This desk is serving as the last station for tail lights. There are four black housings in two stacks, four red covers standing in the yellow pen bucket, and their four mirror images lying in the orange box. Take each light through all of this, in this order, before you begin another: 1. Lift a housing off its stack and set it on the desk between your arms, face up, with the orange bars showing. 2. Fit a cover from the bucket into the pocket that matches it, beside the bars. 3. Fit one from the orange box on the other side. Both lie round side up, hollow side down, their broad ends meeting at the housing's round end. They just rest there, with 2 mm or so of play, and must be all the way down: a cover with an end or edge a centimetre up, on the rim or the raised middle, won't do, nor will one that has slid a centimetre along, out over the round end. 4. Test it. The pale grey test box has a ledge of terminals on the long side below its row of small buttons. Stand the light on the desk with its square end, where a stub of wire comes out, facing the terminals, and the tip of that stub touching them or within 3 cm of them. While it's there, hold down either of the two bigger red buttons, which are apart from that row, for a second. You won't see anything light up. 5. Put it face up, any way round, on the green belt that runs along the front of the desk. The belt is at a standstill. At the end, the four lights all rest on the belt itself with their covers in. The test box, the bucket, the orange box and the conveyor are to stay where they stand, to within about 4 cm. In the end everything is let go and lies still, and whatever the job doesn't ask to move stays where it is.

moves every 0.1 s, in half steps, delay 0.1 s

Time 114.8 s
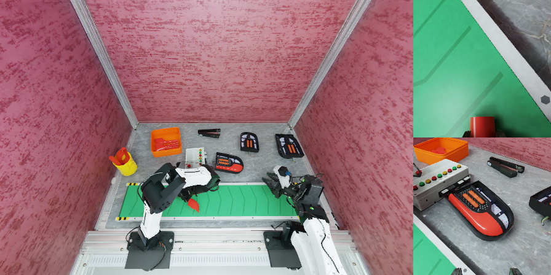C551 R569682340437531571575498567034 L464710330429569512547534581018

R425502505481486494500 L493480496501506515510
R411498512475488492500 L505466497502506511500
R396494513472490487500 L513452497502504511500
R394496512469494484500 L516438493499504512500
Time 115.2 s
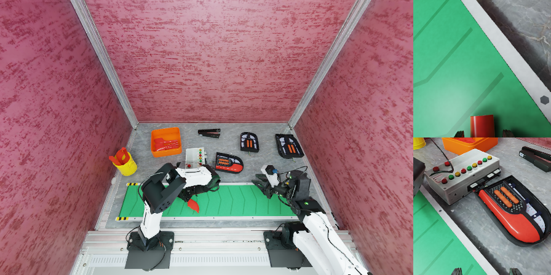C551 R554683337428541556563504578034 L465709331429569512547533582028

R391500508470498481500 L498446491490500506506
R393506502468500478500 L479460491482498500506
R393516493469500476500 L470470497475496486500
R394518490471500473500 L470470507471498473500
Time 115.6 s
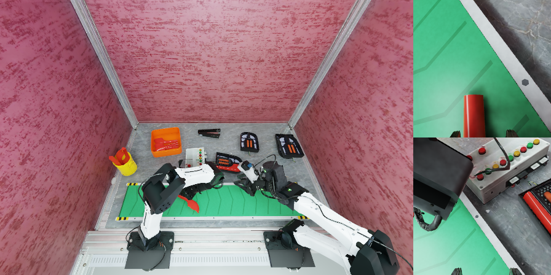C551 R533685335427557538553513584034 L469706331432573509546533582034

R393522485474498471500 L474464525472504454500
R392526481476498470500 L479466538472512442500
R392532477479498468500 L471460555478528435500
R393534475481498469500 L464454566485542433500
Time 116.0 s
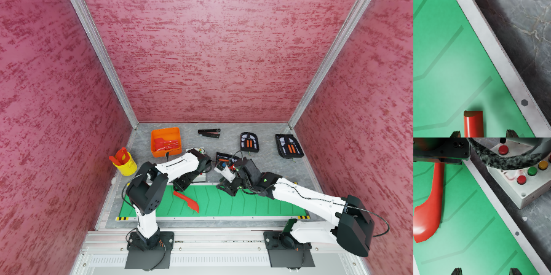C551 R509688330435572522548518586034 L463703338457590494550529581034

R393538475484500470500 L449442568498562440500
R395540475486500470500 L440432570508576447500
R398538478490502471500 L434420561521588462500
R402538481492504473500 L431412556531594474500
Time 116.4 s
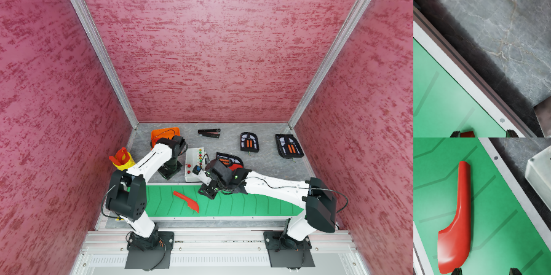C551 R488693325443582512545519587034 L451695349487599502572508568034

R421532488497506479500 L437402543537598490500
R438530494498506481500 L439396533543598502500
R474524498500506484500 L447394523544592512500
R493518503501506488500 L454396514544584521500
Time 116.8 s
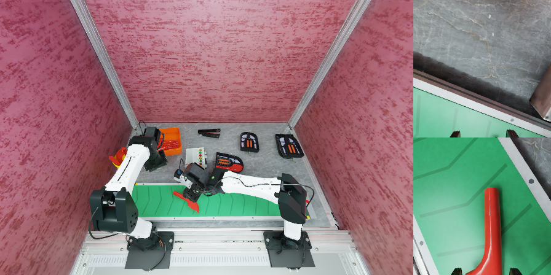C551 R475696323448585510546517587034 L441683353498598520592493540034

R510516502500506490500 L465408508540570524500
R507514504500504492500 L474420504536560523500
R505512503501504494500 L485446505525542518500
R503510503501504494500 L492464506517526514500
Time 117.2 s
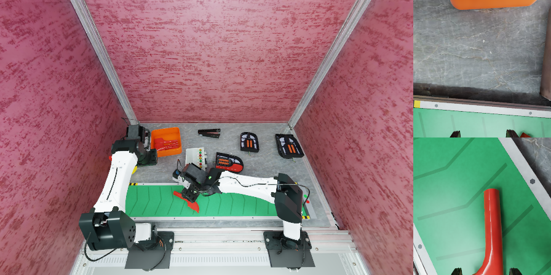C551 R475696323451586511547516587034 L436672354501593537599495509034

R501510502 L496474507512516511500
R500508502 L496476507510510509500
R500506500 L497478505511506507500
L497478505509504506500
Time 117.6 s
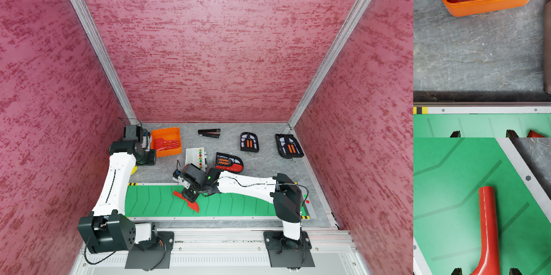C551 R476698324453587512549515586034 L436671354502592539600498501034

L497478505509502506500
L497482503507502504500
L496490501
L496498499
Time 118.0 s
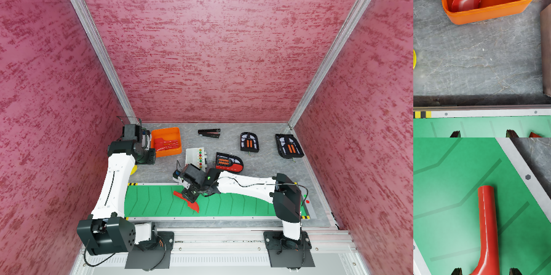C551 R476698324453587512549515586034 L436668354501590543600499499034

hold
hold
hold
hold
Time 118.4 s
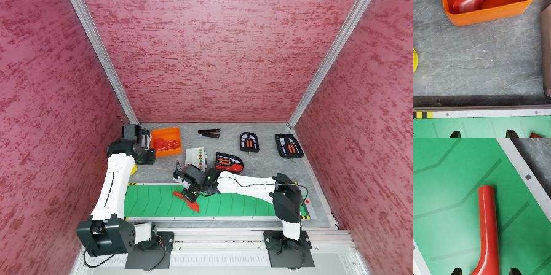C551 R476698324453587512549515586034 L435668354501590543600500499034

hold
R496502499502496492500
R494508499504492482500
R492518500505490470500
R500532500507486461500
R508552500504490464500
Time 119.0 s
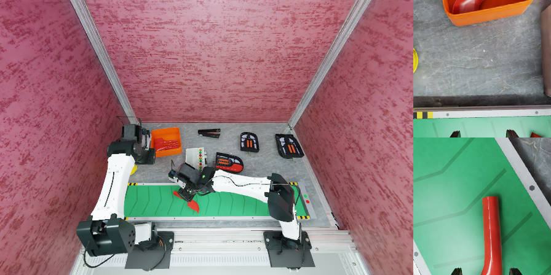C551 R471698324459590513547509588034 L435668354501590543600500499034

R514566501502492472500
R516570502501496480500
R507562506501496488500
R501552506501496494500
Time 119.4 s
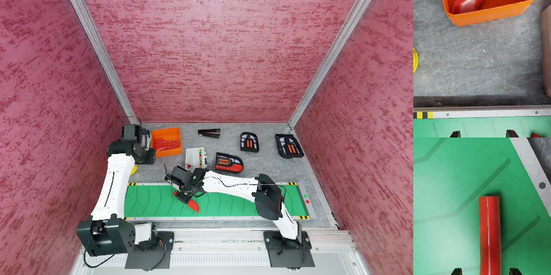C551 R471705324468594512546504589034 L435668354501590543600500499034

R496546507
R499536506501498496493
R503530505501498496493
R505522503
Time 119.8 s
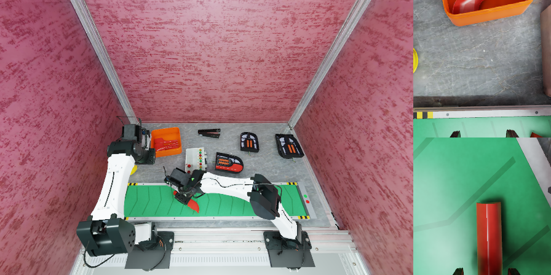C551 R470710325468594512545504589030 L435668354501590543600500499034

R505514503
R505514503
R505514503
R506514501
R508514502
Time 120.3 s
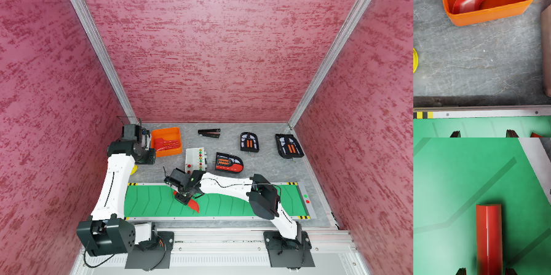C551 R470710325468594512545504589028 L435668354501590543600500499034

R506512501501500496481
R504508501500500498481
R502502500500500500490
R502502500500500500490
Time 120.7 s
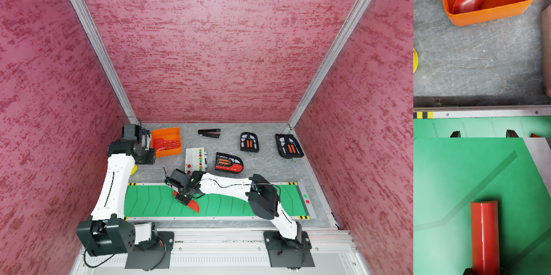C551 R471712325469594512544503590019 L435668354501590543600500499034

R502502500500500500490
R502486500
R502472500
R502450500
R502428499
R500414500
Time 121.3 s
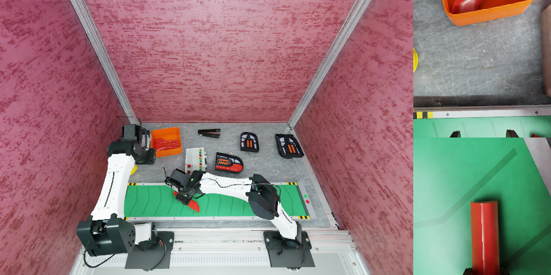C551 R471710325470595512544503590019 L435668354501590543600500499034

R500412498
R507434497
R509454496
R509468496
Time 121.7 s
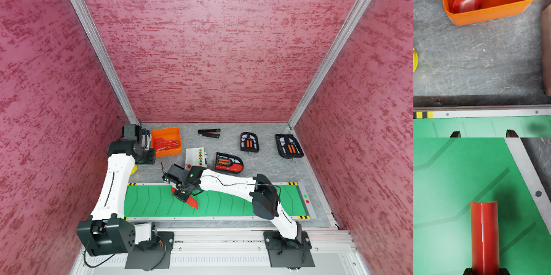C551 R470702325470594512544502590019 L435668354501590543600500499034

R505468497
R502466499
R498468500
R498472500
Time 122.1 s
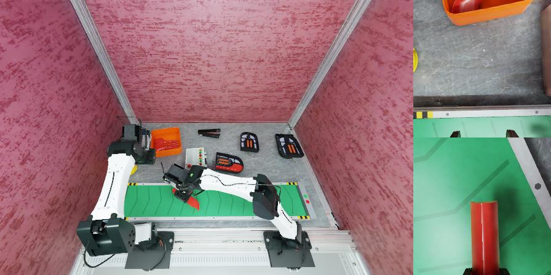C551 R471702325471595512544502590019 L435668354501590543600500499034

R498476500
R498480500
R498482500
R496488499
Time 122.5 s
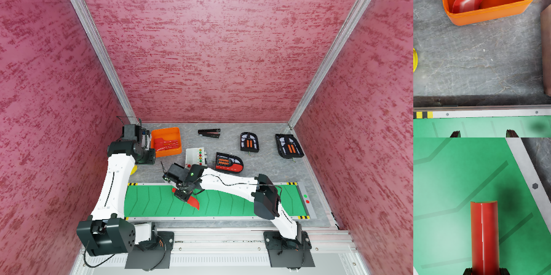C551 R471699325470595512544502590019 L435668354501590543600500499034

R498496500
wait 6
R514496520
R530490538500496502490
R555482564501490504490 L526506496505500505500
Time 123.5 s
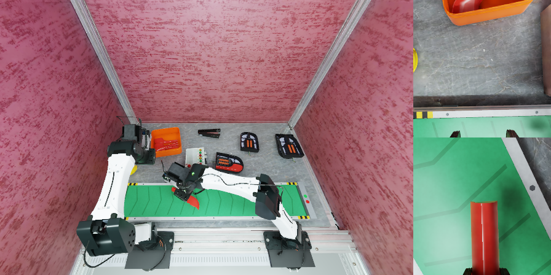C551 R472698326469594512544502590019 L435668354501590543600500499034

R575478585503486505490 L550512489510500511500
R582480595504482507490 L586520485523504516500
R581486593506476510490 L603514491539504519500
R578498588506472510490 L610510505553506521500
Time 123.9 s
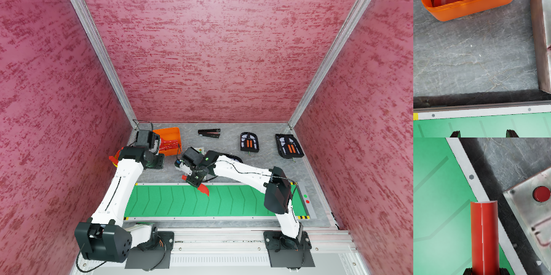C551 R487693343467593514542502591019 L449675350498589546599507490034

R575504585508470510490 L610508524561504518500
R570510586512468511490 L610500538565502511500
R570514586512468511490 L613490543567500505500
R568518588514468511490 L619478544566498497500
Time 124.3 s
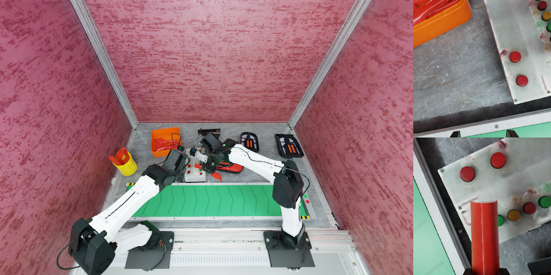C551 R500694357463592515536499593019 L468681349497578563596520480034

R567520590516470512490 L626478540563496492500
R567526590518470512490 L627480530560494487500
R568532588518472512490 L628478522558494481500
R565540583518472510490 L629478512553492473500
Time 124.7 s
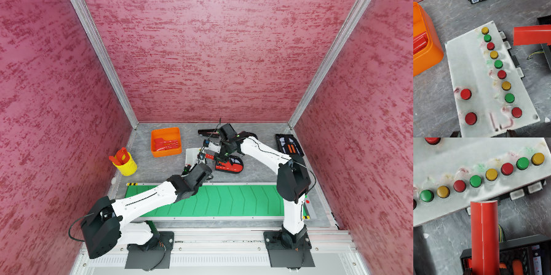C551 R514694374457588520529492596019 L490685351502560580594527478034

R562550578515474508490 L630480506550490469500
R545566552509476506490 L628488499546488463500
R532582530501480502490 L629490493543488459500
R515582506497482503490 L627490491538486451500
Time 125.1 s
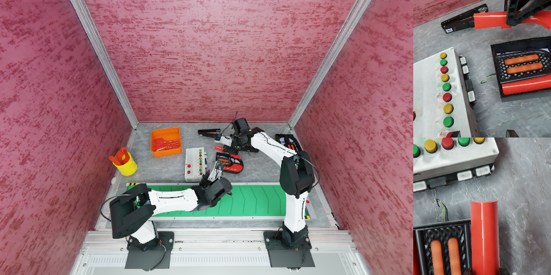C551 R528697388453584527523482596019 L514692348508541591595525480034

R505576497495486503490 L626488488537486447500
R498562491493490503490 L601490489530484450500
R494550492493492503490 L578494490525486454500
R492544492493492503490 L544480498517486463500
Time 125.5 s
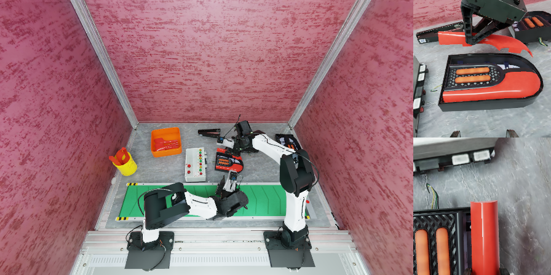C551 R529701388452584526519481596019 L530697345512529595598513484034

R492544490491494502490 L524472504513488472500
R495544486489494502490 L511468507509490479500
R495544486487496501490 L509472506506494485500
R497540487489496502490 L507480504504496491500
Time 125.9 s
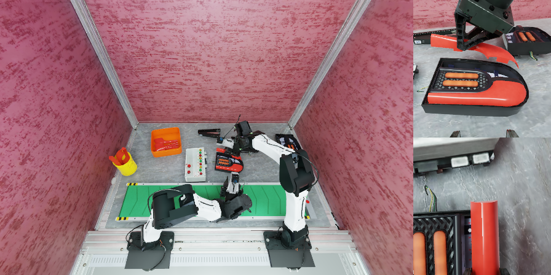C551 R528703389450583526518481597019 L533696344511523597599504488034

R498526491492498500490 L507482504504496493500
R499510496 L505484503503496495500
L504490501
R500494502
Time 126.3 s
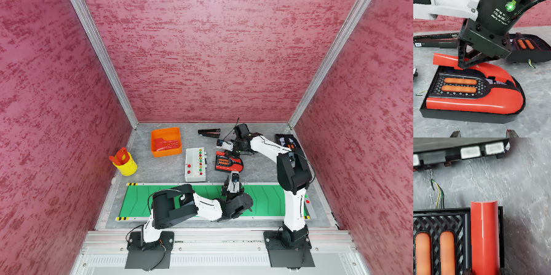C551 R528708387450584521516485598019 L534694345510521597599500490034

R500494502
R500494502 L500504498
R500496502 L500504498
R500496502 L500504498
R500496502 L500504498
R500496502
R500496502 L500504500
hold
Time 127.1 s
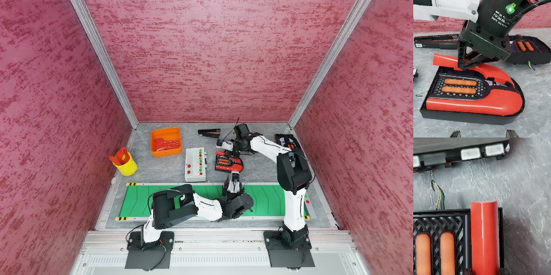C551 R527707387450584521516485598019 L534694345510521597599500490034

hold
hold
hold
hold
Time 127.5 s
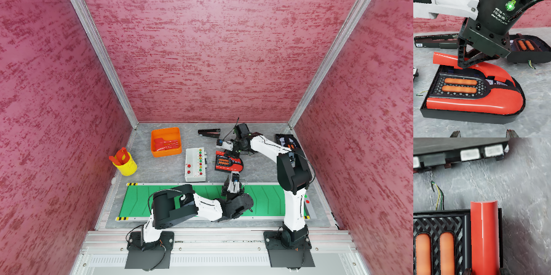C551 R527707387450584521516485598019 L534694345510521597599500490034

R503498503502500500490
R505496503
R507494506506502501490
R509492506505502503490
R509492506505502503490
R507492504
R506498499
R507502496
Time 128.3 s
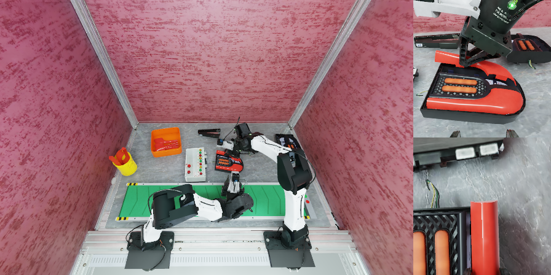C551 R528707388450583522517484597019 L534694345510521597599500490034

R507502496
R507500496
R506494499
R504492499
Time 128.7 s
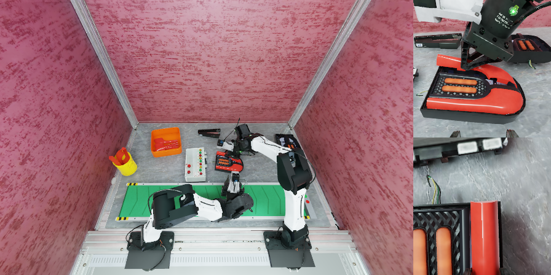C551 R529709387450584522517485597019 L534694345510521597599500490034

R504490501505500503490
R502490500
R504490499
R504490499
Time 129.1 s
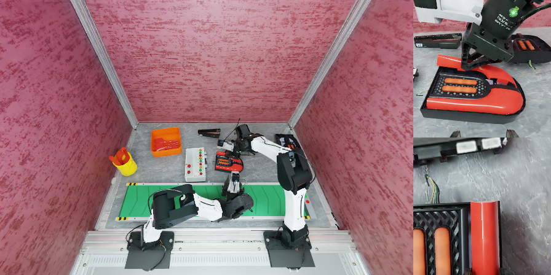C551 R529709387450584522517485597019 L534694345510521597599500490034

R502488499
R500482502505498503490
R497482503
R498490501
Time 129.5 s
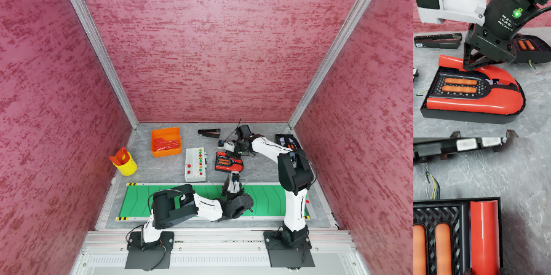C551 R529708387449583523518484597019 L534694345510521597599500490034

hold
R500504498
R500504498
R500504498
R500504498
R500504498
R500504498
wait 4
R502506499
R504508499
R506510499
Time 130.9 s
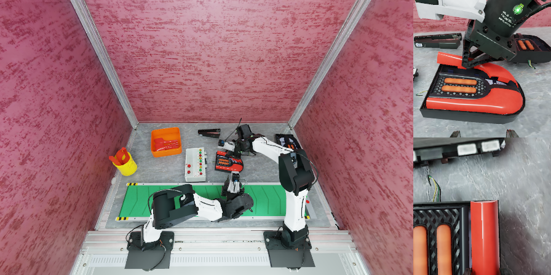C551 R529708387449583523517483597019 L534694345510521597599500490034

R506508501
R506506501
R504506501
R501502502
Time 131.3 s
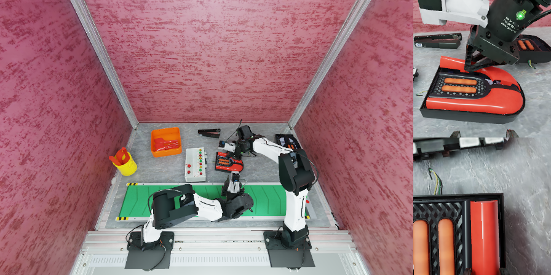C551 R530709386449583523517484597019 L534694345510521597599500490034

hold
R499498504502500500514
R499498504502500500508
R499498504502500500505
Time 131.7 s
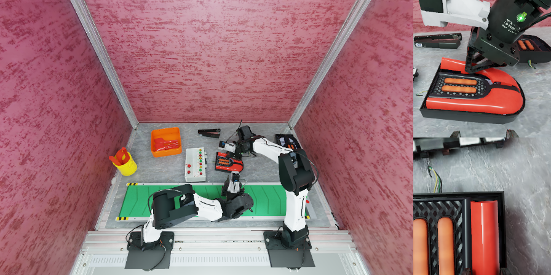C551 R531710387449583523517483597029 L534694345510521597599500490034

hold
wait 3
R504482499
R509464498
R511448498
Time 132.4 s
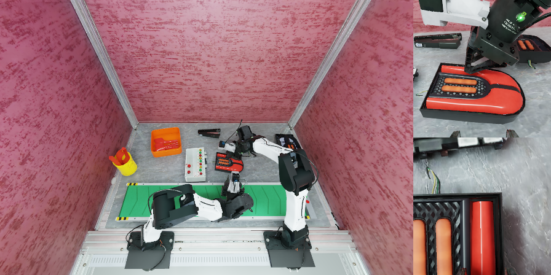C551 R531709387449583523517483597027 L534694345510521597599500490034

R511434498
R516436485505504505507
R524448467506508510507
R544456434509516516505
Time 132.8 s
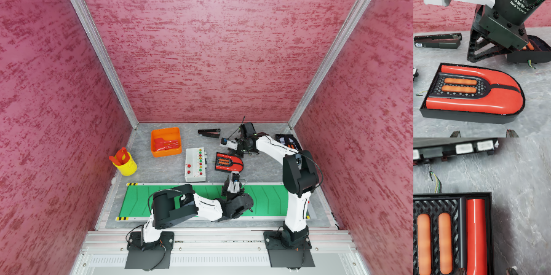C551 R533702386448582526518481597031 L534694345510521597599500490034

R556458421511522521500
R559450415518528529500 L497496512495504511466
R556436421525530535500 L495492523491508522466
R555434422525530541500 L490484535483514537487
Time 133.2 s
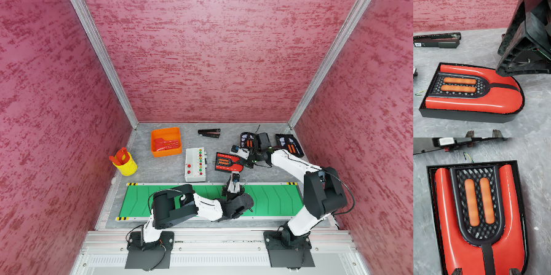C551 R544697369445576535530479593034 L535695345511522597599502489007

R555438422524530545500 L481474547476518548500
R558446419523532551500 L466464556470524557500
R559452413520532554500 L455462559464530566500
R562456420515534557500 L437476559455536572500
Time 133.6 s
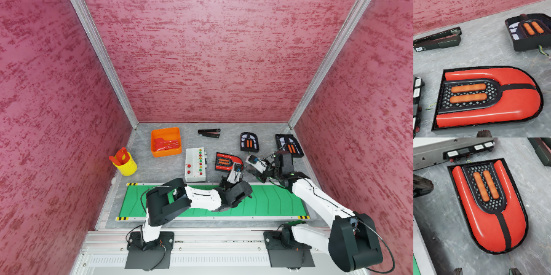C551 R556690353439558554550476583034 L532692354510536593596521481000

R562456428509534560500 L423488556448540574500
R552464446499528555500 L407502546442546573500
R543474457488522551500 L395508537437550569500
R517490473484508535500 L383514524430552562500
